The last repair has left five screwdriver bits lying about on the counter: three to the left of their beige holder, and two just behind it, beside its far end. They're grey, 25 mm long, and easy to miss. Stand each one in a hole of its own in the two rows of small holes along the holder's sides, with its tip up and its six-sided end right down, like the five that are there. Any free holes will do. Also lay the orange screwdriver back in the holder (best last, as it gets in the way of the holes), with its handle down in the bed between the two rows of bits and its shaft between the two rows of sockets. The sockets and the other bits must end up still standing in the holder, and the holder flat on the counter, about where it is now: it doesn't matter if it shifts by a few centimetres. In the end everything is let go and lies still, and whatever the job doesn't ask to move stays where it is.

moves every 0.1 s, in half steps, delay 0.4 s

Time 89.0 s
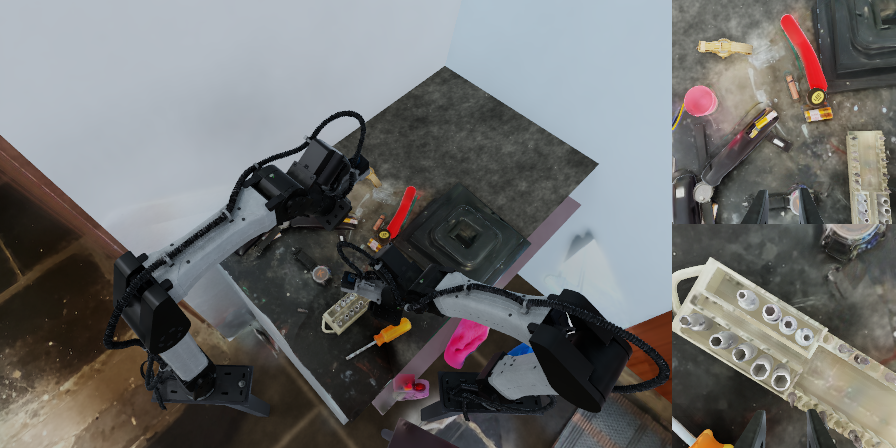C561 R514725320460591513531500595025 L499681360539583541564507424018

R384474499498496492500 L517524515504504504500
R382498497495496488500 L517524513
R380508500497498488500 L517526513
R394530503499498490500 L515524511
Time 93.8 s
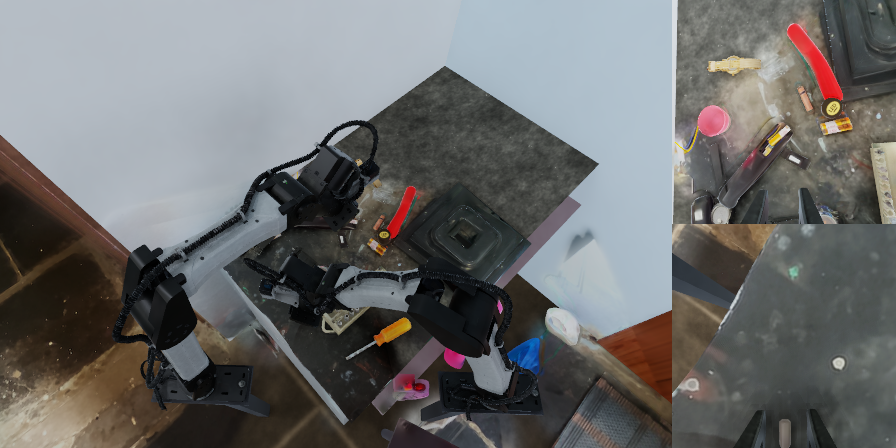C561 R470734321460591509523501597025 L502685364537580547560518422018

R504504500500500498495
R504504500500500498495
R504504500
R504504500
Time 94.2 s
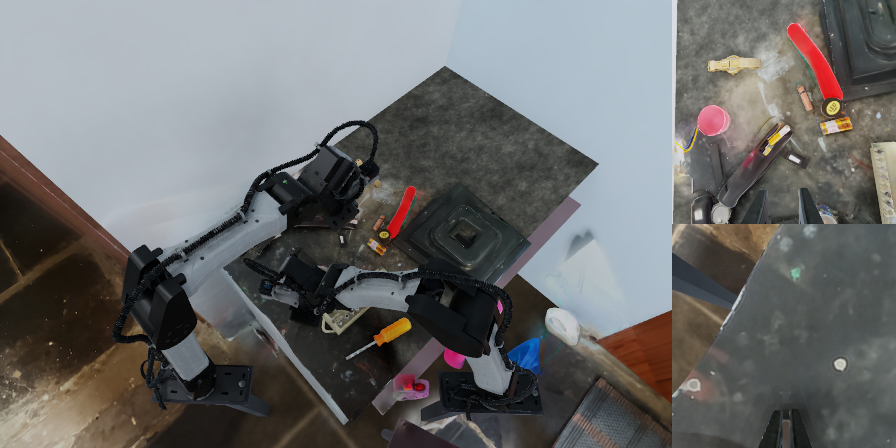C561 R470734321460591508522501597005 L502685364537580547560518422018

R504498500
R504494500
R504486500
R504480500
R504470500
R504462500
R510450495498504498495
R517442491496506498495
R543426475486518501495
R562408464480528503495
R585396455468544506495
R595394452458556507495
R601404456448566507495
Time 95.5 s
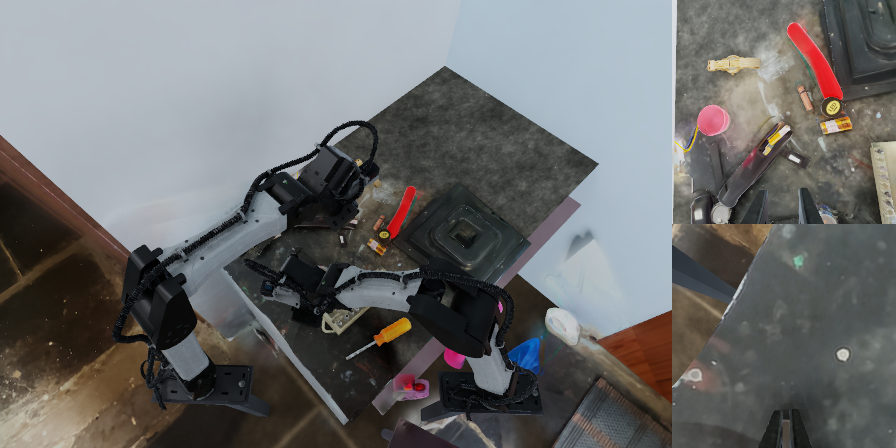C561 R472734320463593507523502597005 L502685364537580547560518422018

R606416461442572504495
R602426472438576504495
R595428474434576504495
R585432481434576504495
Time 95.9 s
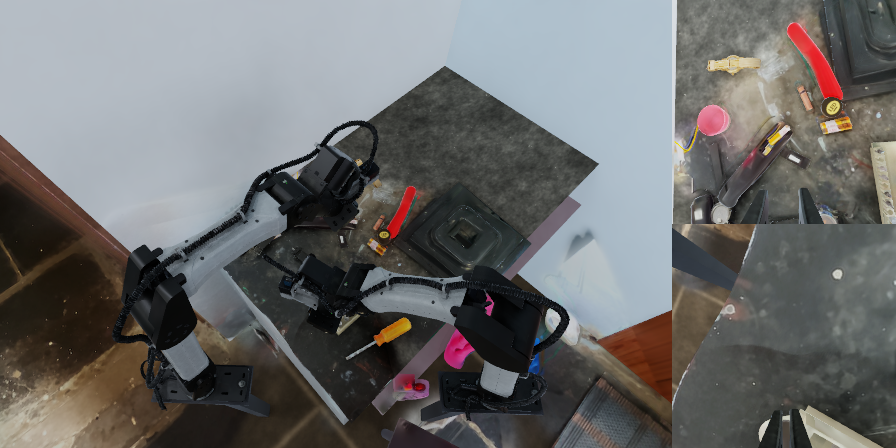C561 R484723313464593503539512591005 L502685364537580547560518422018

R577432487432574504495
R568434496432574504495
R562434502430572504495
R547430515432572508495
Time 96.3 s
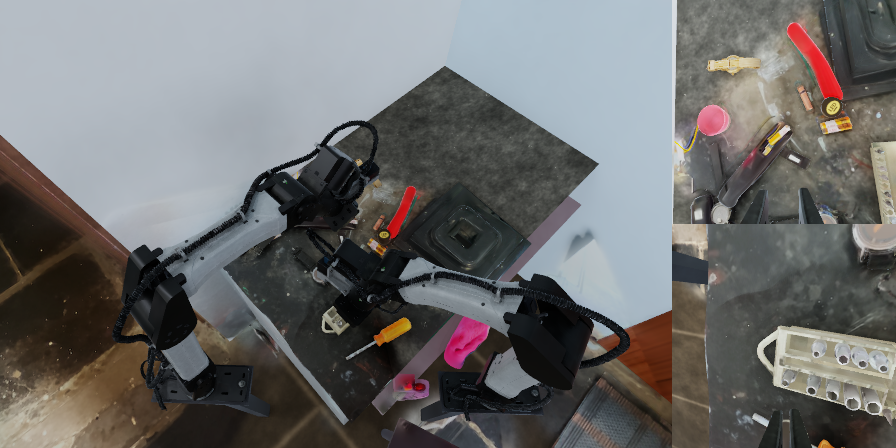C561 R499715312463593494568532566005 L502685364537580547560518422018

R532422530435572510495
R519428543435572510495
R513438549430570508495
R506442558430570508495
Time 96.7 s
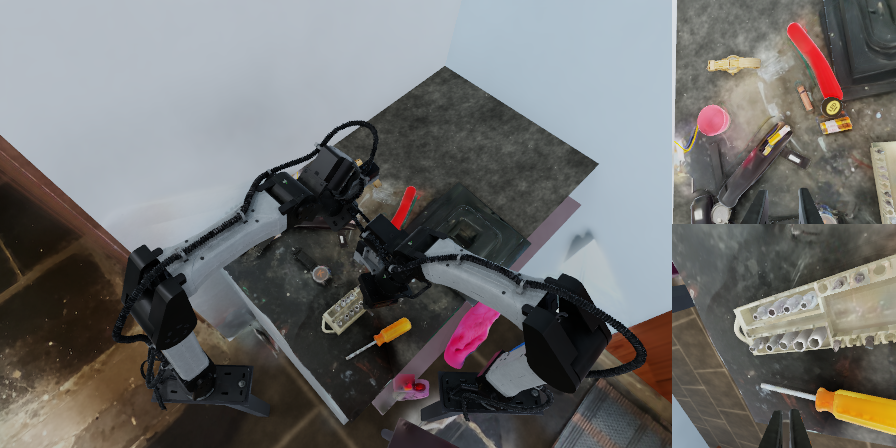C561 R511711316460590482587544524005 L502685364537580547560518422018

R500440566431568510495
R491440579431568510495 L505496492
R485442585431566512495 L511494485500502500500
R479446583435560512495 L524494464500508500500
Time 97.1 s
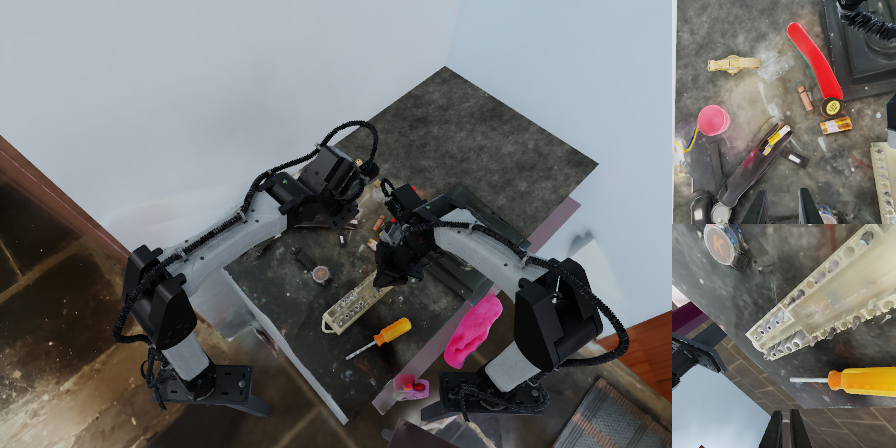C561 R516706327450583475587546480005 L502685364537580547560518422018

R477446578439556512495 L535492452500510500500
R476446562447546511495 L535500454502510498500
R477448550453540511495 L532506460502508498500
R484452529461530510495 L515512483
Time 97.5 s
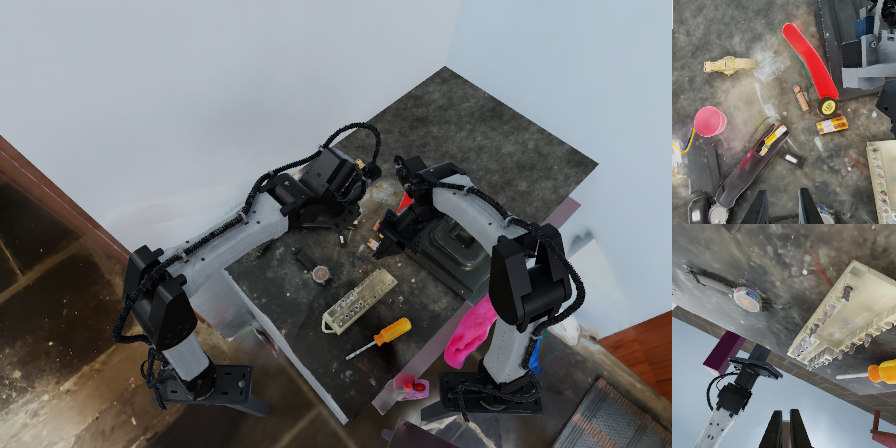C561 R515704343440575471573537443005 L503685363538580546558518420018

R489454515466524508495 L504516498
R496456502474516508495 L498512506502494498500
R498456496478512507495 L499506510504494496500
R500458494483510509495 L501502510504494496500
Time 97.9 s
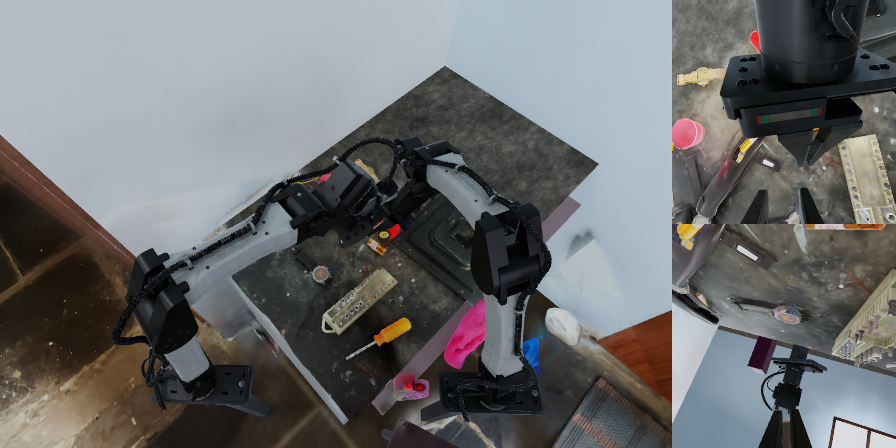C561 R512702356433568471560527424005 L510686355541581542551517416018

R502462494485510509495 L501502510504496496500
R502462494485510509495 L499502510504496496500
R502464494484510507495 L499502510504496496500
R502466496488508507495 L499502508504496498500
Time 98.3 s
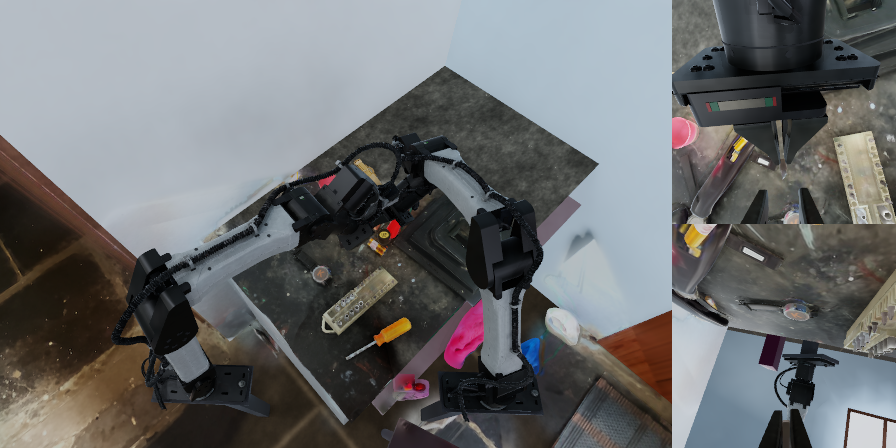C561 R510702358431566470556522420005 L510687354541582541550517415018

R500474494492504504495 L498496506
R499484492494502502495 L498494506
R500490494 L498494504
R500494498 L498496500
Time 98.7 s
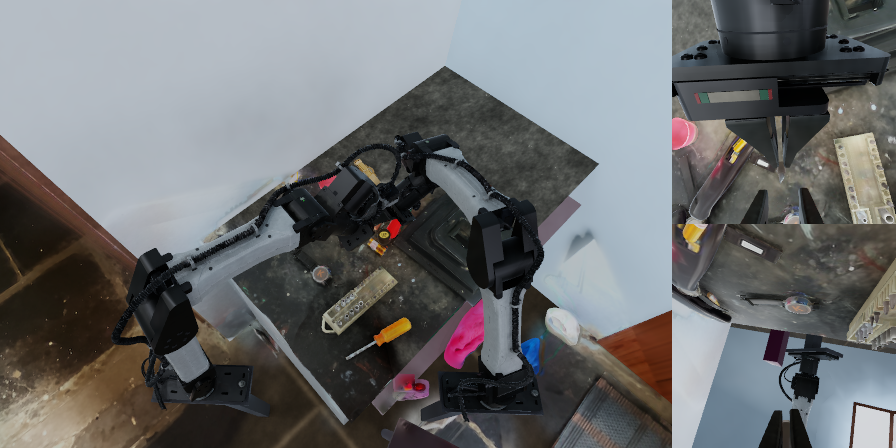C561 R511700358429564470553520418005 L510688354541581541551517416018

R500496500 L498496498
L498496498
L498496498
L498496498
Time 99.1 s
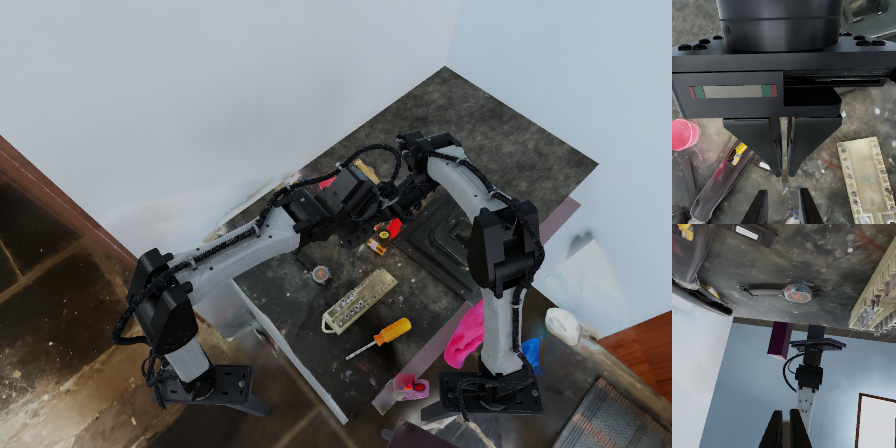C561 R511697357428561468551517416005 L511688355541580543552518416018

L498496498
L498496498
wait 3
L498506500
L498516500496500498500
L500520502
L504516506
L509512509
L509514511
L507514512
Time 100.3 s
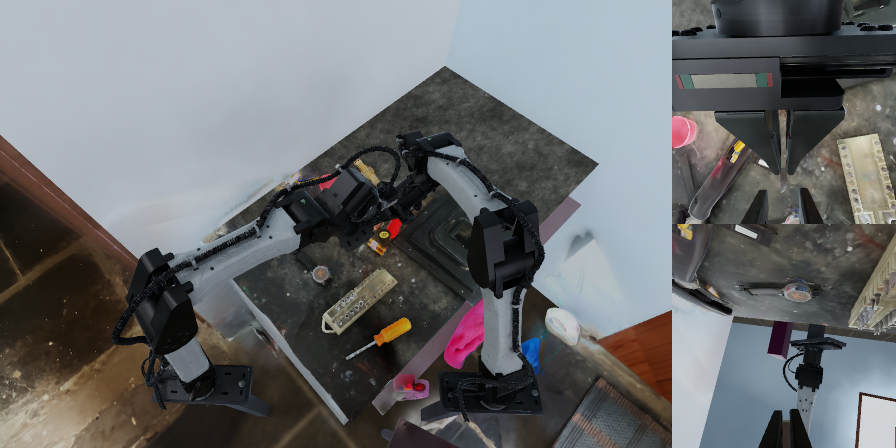C561 R511697357427561468551517416005 L510690354540581542552518416019

L507516512
L507514510
L507512510
L506510508
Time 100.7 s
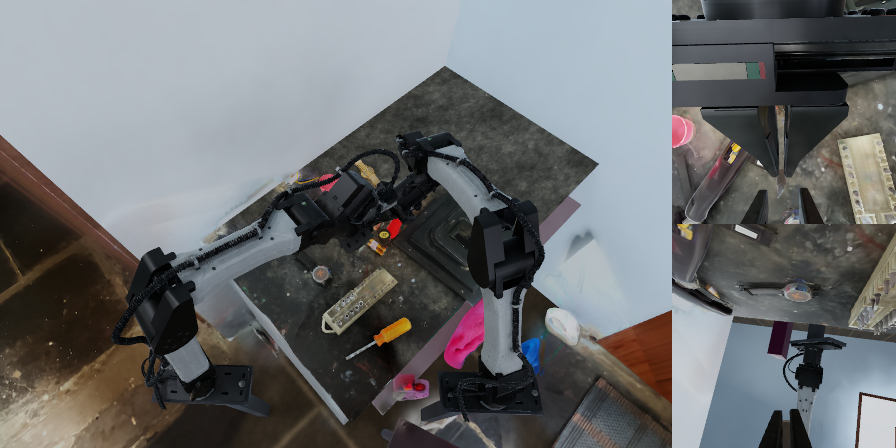C561 R511697357427561468551517416005 L510691354540581542552518416019

L504512508
L504512508
L504512508
L504512506
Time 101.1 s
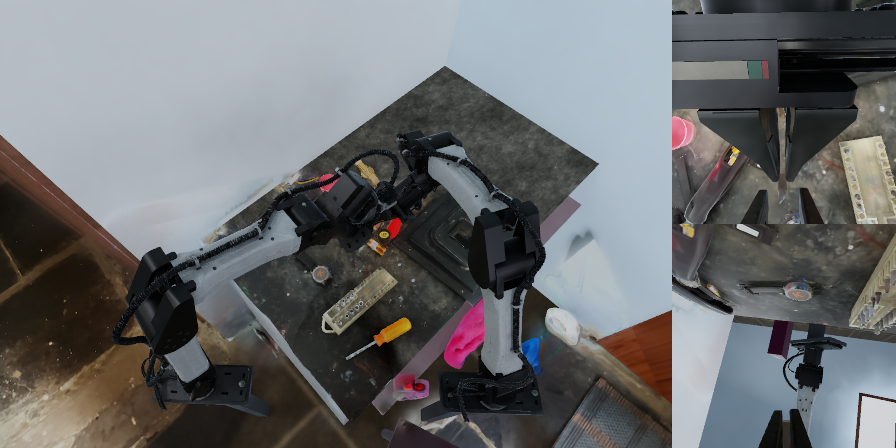C561 R511697357427561468551518416005 L510691355541581543552518417019

L506514502
L506514498
L504514498
L502512498
L502508498
